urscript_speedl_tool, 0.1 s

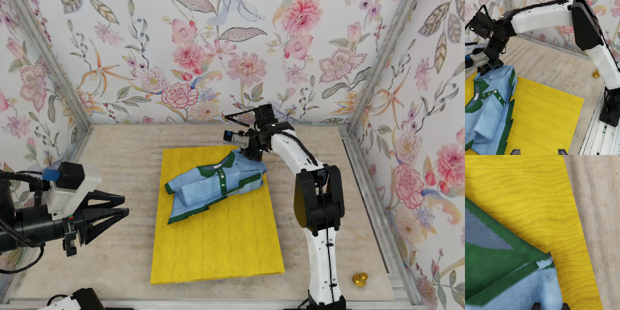R 39 758 654, -46 80 40, 18 -36 92, 12. L -195 431 241, 81 36 46, 49 0 -87, 24. Camera 877, 0 77 64, 100 0 0

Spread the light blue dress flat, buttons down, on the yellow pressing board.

speedl(in_tool([-0.008, -0.001, 0.007, 0.01, -0.05, 0.04]), a=5) # right
rq_move(234) # right
speedl(in_tool([0.000, 0.000, 0.000, 0.00, 0.00, 0.00]), a=5) # left
rq_move(186) # left
